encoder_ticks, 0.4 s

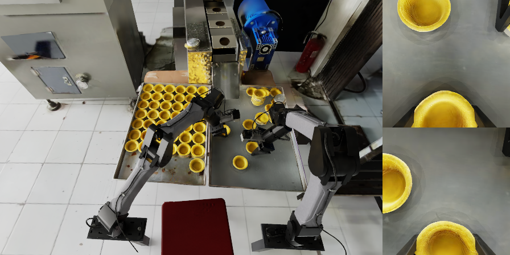R joints 4 114 78 -55 -29 -92, 348 -215 18, -6 49 -87, 100 10 -1, 60. L joints -37 155 146 -56 26 42, 441 -95 17, 3 -57 -82, -100 -9 2, 60. Camera -101 30 814, 57 4 -82, 5 -100 -1
2089,3340,2932,1421,1720,998,60,1633,3811,3710,1412,2346,2522,60

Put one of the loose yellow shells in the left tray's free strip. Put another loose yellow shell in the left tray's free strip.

2088,3334,2935,1418,1720,997,59,1633,3792,3682,1432,2346,2521,59
